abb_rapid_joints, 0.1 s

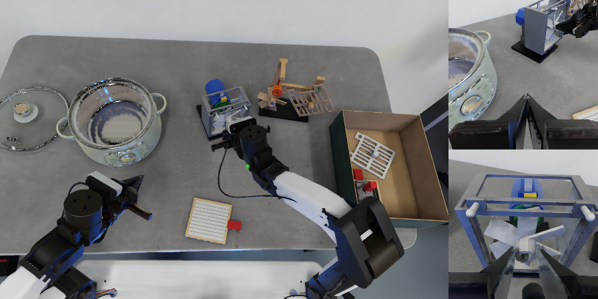R joints 33 98 55 18 10 5, 438 -69 122, 83 31 -46, 34 -94 -2, 22. L joints -31 40 28 -14 -2 0, 251 156 175, 78 -43 -45, -49 -87 0, 0. Camera 15 -4 852, 42 -6 -90, -1 -100 6
T_ROB_R: MoveAbsJ [33.0,98.5,54.7,18.3,10.0,5.2], vmax, fine, tool0;
T_ROB_R: g_MoveTo 22.4;
T_ROB_L: MoveAbsJ [-31.3,39.8,28.5,-14.0,-2.4,-0.1], vmax, fine, tool0;
T_ROB_L: g_MoveTo 0.0;

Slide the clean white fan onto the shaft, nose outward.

T_ROB_R: MoveAbsJ [33.0,98.8,54.1,16.4,9.9,5.5], vmax, fine, tool0;
T_ROB_R: g_MoveTo 0.0;
